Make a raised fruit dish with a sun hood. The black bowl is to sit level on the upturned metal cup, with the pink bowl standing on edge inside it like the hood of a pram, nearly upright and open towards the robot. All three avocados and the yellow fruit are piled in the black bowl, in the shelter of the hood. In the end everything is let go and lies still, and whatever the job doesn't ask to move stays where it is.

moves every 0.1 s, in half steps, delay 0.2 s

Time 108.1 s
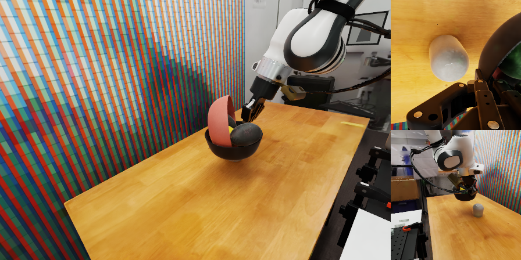C526 R535573395459591503439475425006e636441355

R516480544500530504494
R512482542500528504494
R508482538500528504494
R505482534498526504494
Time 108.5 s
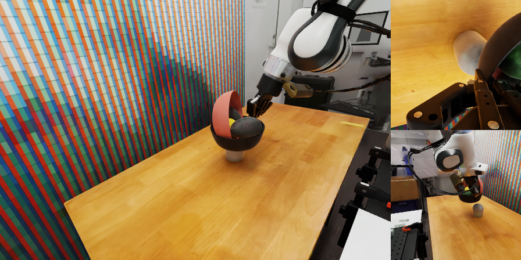C526 R541573403460591509428475435006e637440354

R501482530498524504494
R496482525500520504494
R492482520500516504494
R490484515500514504494
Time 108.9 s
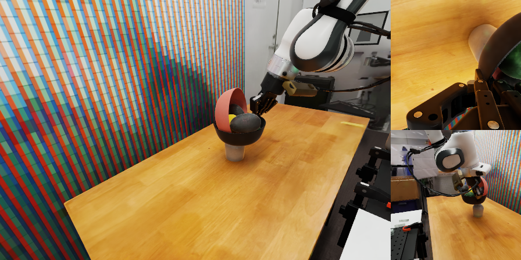C526 R546573409461591514421475444006e637439353

R488484514500512504494
R488484514500512504494
R488486514501510503494
R487486511501510503494
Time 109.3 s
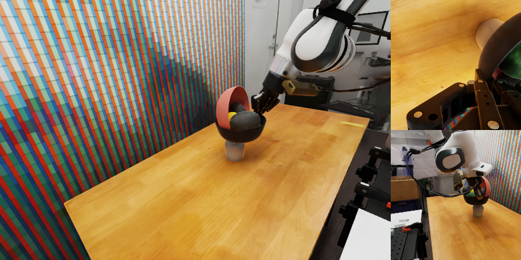C526 R548573411462591516418474449006e637439352

R483484507501506503494
R479484502
R478484500
R476484499
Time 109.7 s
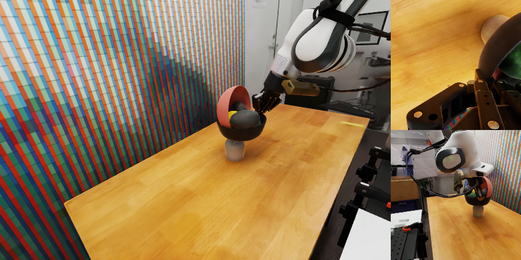C526 R549573413463591517416474452006e637439352

R476486499
R476486499
R479486501
R482490504
